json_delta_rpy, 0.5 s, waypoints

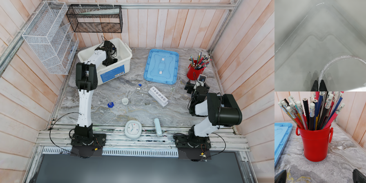R 355 -366 100, 93 -28 -21, -29 -96 2, 92. L 556 219 27, 37 -8 -93, -24 -97 -1, 3. Camera -193 0 880, 52 3 -86, 2 -100 -1

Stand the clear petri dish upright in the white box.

{"right": {"position": {"x": 0.0, "y": -0.2, "z": 0.2}, "rotation": {"roll": 0.0, "pitch": -0.1, "yaw": -0.1}}, "left": {"position": {"x": 0.4, "y": 0.2, "z": -6.7}, "rotation": {"roll": -0.2, "pitch": 0.2, "yaw": 0.5}, "grip": 0.00}}
